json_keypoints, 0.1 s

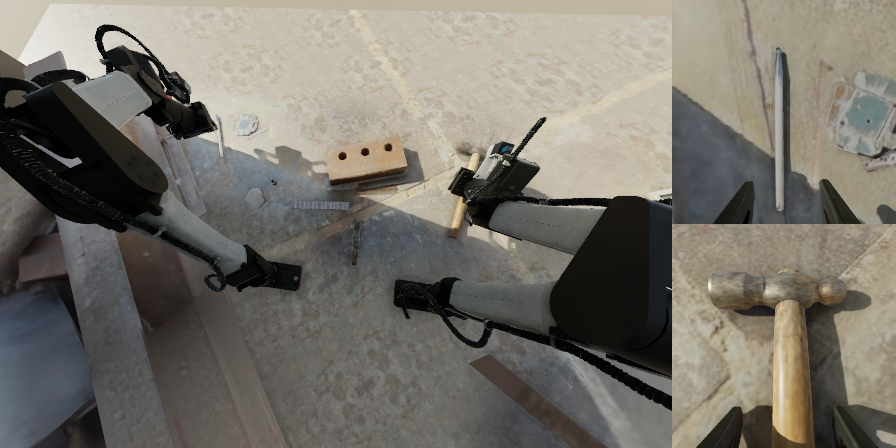R 353 -320 13, 69 -18 -70, -25 -97 0, 59. L 407 482 75, 40 15 -91, 37 -93 1, 43. Camera 57 1 565, 20 9 -98, 13 -99 -6
{"right": {"points": [270.1, -299.3, 97.4, 363.0, -281.8, 13.5, 343.3, -358.7, 13.3]}, "left": {"points": [359.4, 464.2, 183.2, 418.8, 453.1, 74.8, 395.0, 511.8, 74.3]}}

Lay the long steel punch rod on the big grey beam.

{"right": {"points": [268.4, -299.0, 94.8, 358.5, -283.2, 8.4, 339.7, -356.4, 8.5]}, "left": {"points": [361.1, 466.1, 180.3, 420.2, 456.2, 71.8, 396.7, 513.6, 71.4]}}
